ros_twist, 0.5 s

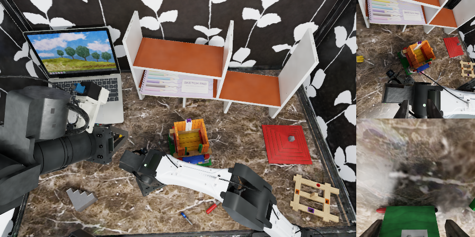R 209 105 25, 9 2 -100, 43 -90 2, 75. L 226 159 389, 51 -49 -71, -32 -87 37, 23. Camera 22 40 818, 49 -2 -87, -3 -100 1

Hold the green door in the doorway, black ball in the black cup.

right_twist: {linear: {x: 0.000, y: 0.000, z: -0.003}, angular: {x: 0.00, y: 0.00, z: 0.00}}
right_gripper: {position: 0.074}
left_twist: {linear: {x: 0.000, y: 0.000, z: 0.000}, angular: {x: 0.00, y: 0.00, z: 0.00}}
left_gripper: {position: 0.023}
